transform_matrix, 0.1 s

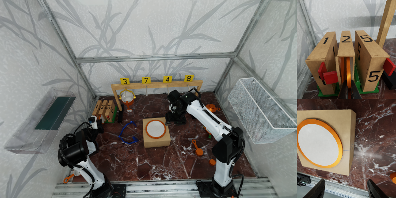R 321 -82 181, -3 23 -97, 6 -97 -23, 63. L 423 426 87, 98 -10 -15, -10 -99 -1, 5. Camera -54 50 869, 65 1 -76, -2 -100 -3
right matrix: 0.998 0.057 -0.026 0.321 0.062 -0.972 0.229 -0.082 -0.012 -0.230 -0.973 0.181; gripper: 0.063
left matrix: 0.150 -0.103 0.983 0.423 -0.024 -0.995 -0.101 0.426 0.988 -0.009 -0.152 0.087; gripper: 0.005

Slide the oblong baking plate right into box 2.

right matrix: 0.998 0.058 -0.026 0.321 0.062 -0.971 0.229 -0.082 -0.012 -0.230 -0.973 0.181; gripper: 0.064
left matrix: 0.150 -0.094 0.984 0.433 -0.019 -0.996 -0.092 0.427 0.989 -0.005 -0.151 0.087; gripper: 0.000
